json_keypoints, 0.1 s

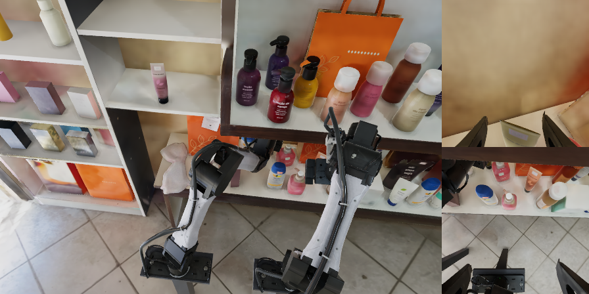R 191 -225 312, 49 -2 -87, 1 -100 3, 92. L 521 -109 134, 92 -26 -29, -28 -96 -1, 57. Camera -287 19 955, 65 7 -76, 11 -99 1
{"right": {"points": [131.7, -222.2, 416.2, 190.3, -169.2, 309.9, 191.3, -280.9, 313.5]}, "left": {"points": [410.7, -78.1, 168.4, 510.7, -146.6, 133.8, 532.0, -72.4, 134.6]}}

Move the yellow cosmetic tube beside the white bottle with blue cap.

{"right": {"points": [131.7, -222.2, 416.3, 190.5, -169.2, 310.2, 191.4, -281.0, 313.8]}, "left": {"points": [408.8, -80.7, 167.3, 509.8, -147.0, 134.2, 529.7, -77.8, 134.5]}}
